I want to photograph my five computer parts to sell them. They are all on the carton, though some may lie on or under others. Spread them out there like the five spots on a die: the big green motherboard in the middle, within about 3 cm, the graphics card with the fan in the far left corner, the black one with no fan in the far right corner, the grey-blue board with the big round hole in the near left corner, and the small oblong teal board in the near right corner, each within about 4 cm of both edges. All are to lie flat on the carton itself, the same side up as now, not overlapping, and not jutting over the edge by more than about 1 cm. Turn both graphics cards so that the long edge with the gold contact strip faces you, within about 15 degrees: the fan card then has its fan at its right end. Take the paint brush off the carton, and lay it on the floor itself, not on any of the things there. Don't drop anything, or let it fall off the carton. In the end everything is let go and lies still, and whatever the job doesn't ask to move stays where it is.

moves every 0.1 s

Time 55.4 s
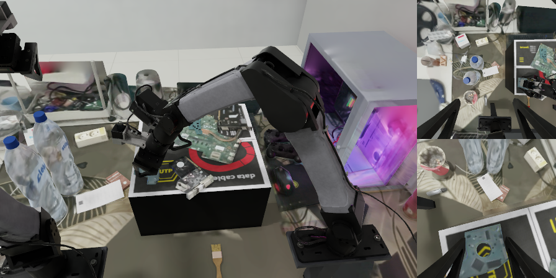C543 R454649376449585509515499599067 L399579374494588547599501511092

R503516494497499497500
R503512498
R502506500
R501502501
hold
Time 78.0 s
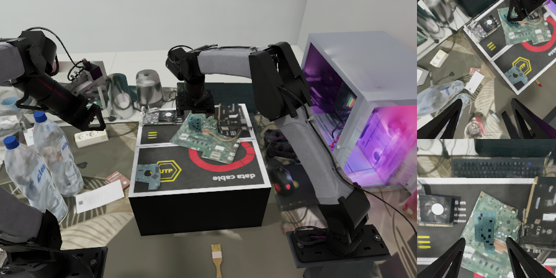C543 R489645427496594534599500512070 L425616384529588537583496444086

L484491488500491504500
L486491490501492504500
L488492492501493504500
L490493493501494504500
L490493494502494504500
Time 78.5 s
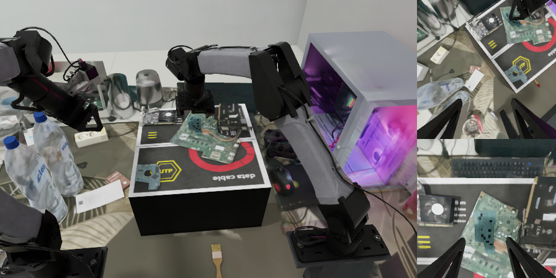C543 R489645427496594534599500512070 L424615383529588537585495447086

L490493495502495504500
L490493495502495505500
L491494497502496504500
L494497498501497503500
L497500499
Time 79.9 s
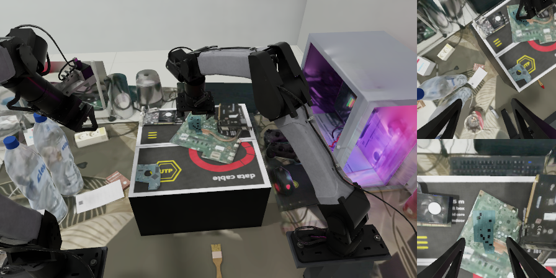C543 R490646426497594533599499512070 L421613381523589540587500451086

R498516501
R496514502
R496516502
R497519501
R497519501
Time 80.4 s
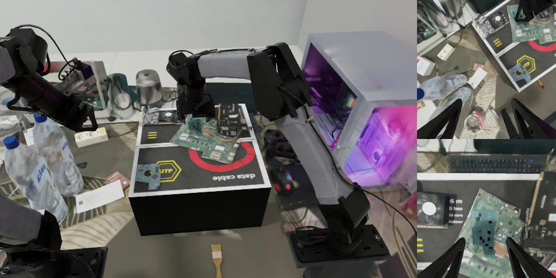C543 R490648426496594533599500512070 L421613381523589540587500451086

R497517501
R497515501
R498515501
R498515500
R499515500
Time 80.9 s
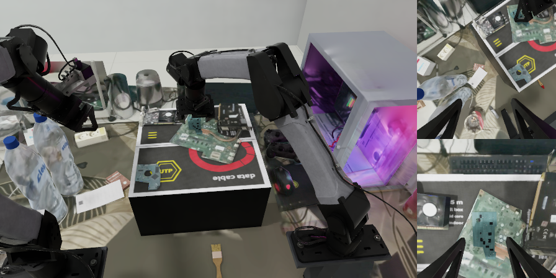C543 R489648427496594534599500512070 L421613381523589540587500451086

R499515500
R499514500
R499511499
R499506499
R499503499
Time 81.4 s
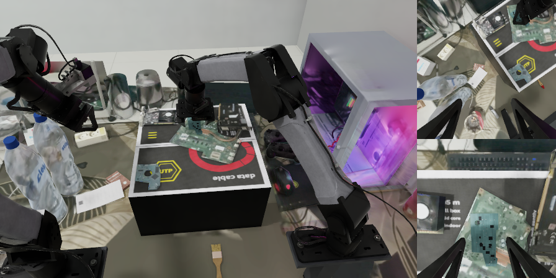C543 R489652427496594534599500512070 L421613381523589540587500451086

R499502499
R499502499
R500502499
R500502499
R500502499
R500502499
R500502499
R500502499
R500502499
R500502499500500500495
R500502499500500500495
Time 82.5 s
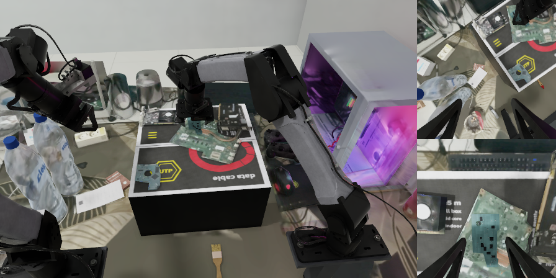C543 R489652427495594534599500512067 L422613381523589540587499451086

R501502499500500500492
R502502499500500500492
R503502499499500500492
R504502498499500499492
R503502498498500499492
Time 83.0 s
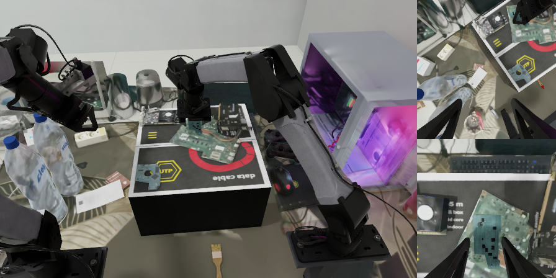C543 R488652427495593536599501512053 L422613381523589540587499451086

R504502497498500499492
R504502497498500499492
R504502497498500499492
R504502497498500499492
R504502497498500499492
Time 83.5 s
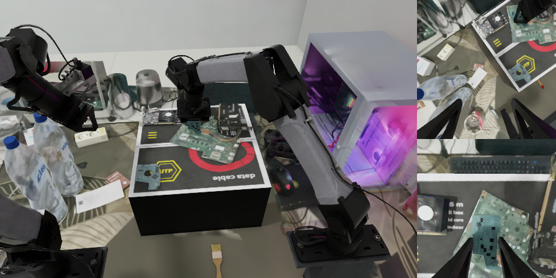C543 R488652427495593536599501512044 L422613381523589540587499451086

R504502497498500499495
R504502497498500499495
R504497497498500499506
R504493497
R504485497
R503477498
R503477498
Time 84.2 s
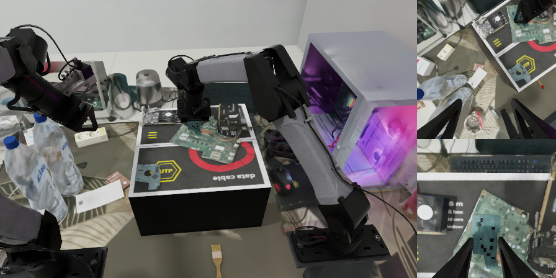C543 R488652427495594535599500513044 L422613381523589540587499451086

R502478499
R500478502
R499478504
R498478505
R498478505
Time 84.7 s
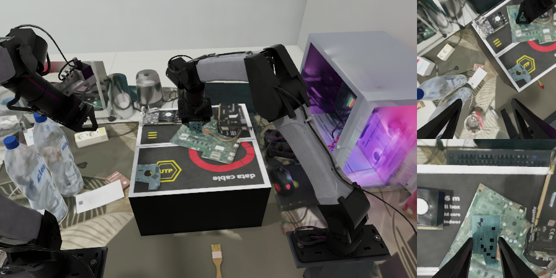C543 R489651425497595532599499513044 L422613381523589540587499451086

R497479506503501502500
R497483506503501503500
R498488505503501502500
R499491504
R498491503
R499491504
R499491503
R499491503
R499492502
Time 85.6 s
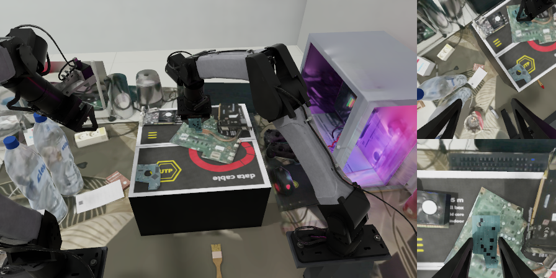C543 R489648426496594533599499513044 L422613381523589540587499451086

R499492502
R500493502
R500496502
hold
hold
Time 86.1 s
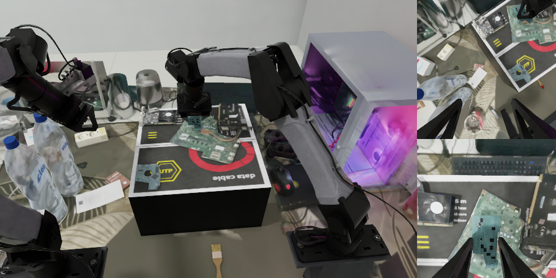C543 R489646426495594534599500513044 L422613381523589540587499451086

R500502501
R501502501
R500502500
hold
R500502500
R500502501
R500502500
hold
R510501489
R520501478
R521500478
R520495478
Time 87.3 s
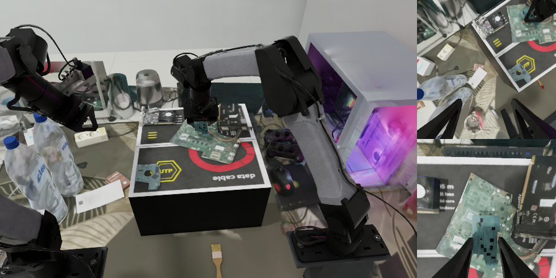C543 R494646420497595532599499512044 L422613381523589540587499451086

R519495479502500503500
R524500474
R525500472
R525500472
R528501469
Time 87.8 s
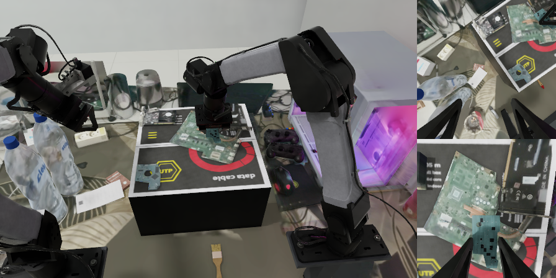C543 R505644408496594533599499513044 L422613381523589540587499451086

R529502468
R529504469
R530505469
R531507468
R531507468
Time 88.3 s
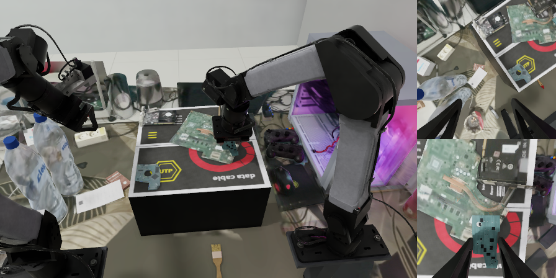C543 R517644395496594534599500513044 L422613381523589540587499451086

R532508468
R531510469500501500500
R530511471
R526512474
R520511481
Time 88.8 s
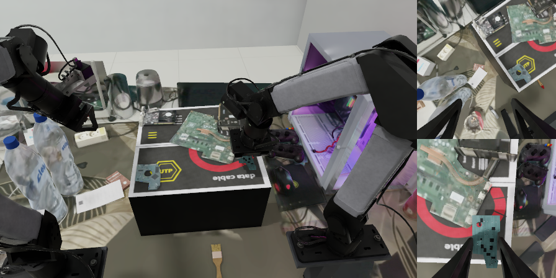C543 R527645383495594535599501513044 L422613381523589540587499451086

R516514486
R513517489
R513519490
R511518491
R509514494
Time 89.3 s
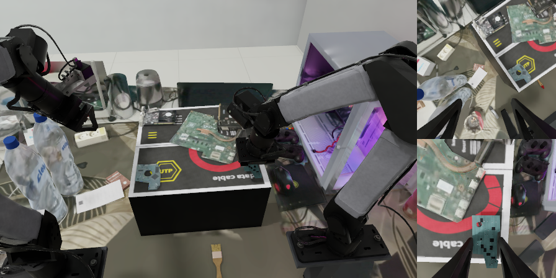C543 R531649380495594535599500513044 L422613381523589540587499451086

R507513495
R507514496
R507516496
R507517496
R507515496
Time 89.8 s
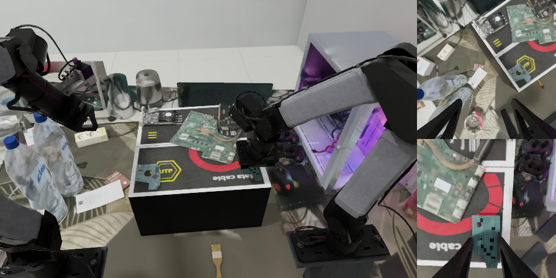C543 R531650380494593536599502513044 L422613381523589540587499451086

R507514496
R507514495497501498500
R508514494497501497500
R509514494497501497500
R509514494497501497500
